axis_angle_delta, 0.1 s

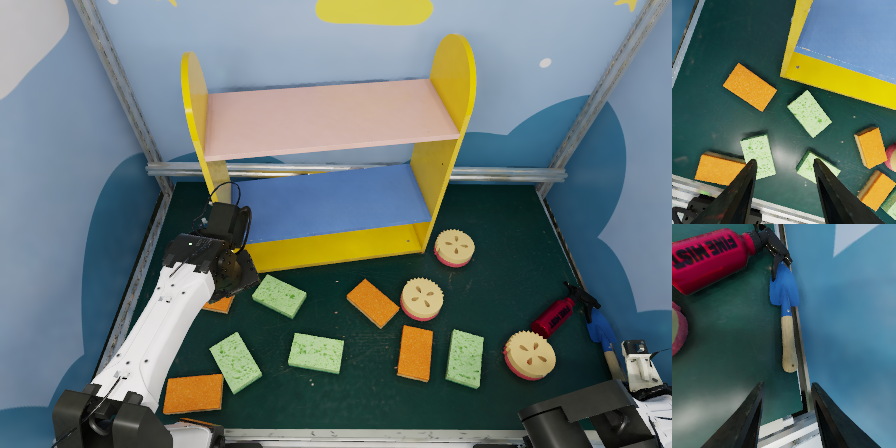R 126 -528 74, 55 -34 -76, -10 -93 34, 47. L 295 272 190, 37 6 -93, 42 -90 11, 56. Camera -112 81 895, 62 -2 -78, 0 -100 2

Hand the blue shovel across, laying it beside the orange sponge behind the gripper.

right position: 0.4 0.3 0.3; rotation: 0.24 -0.87 0.43 2.2; gripper: 4.6
left gripper: 5.5
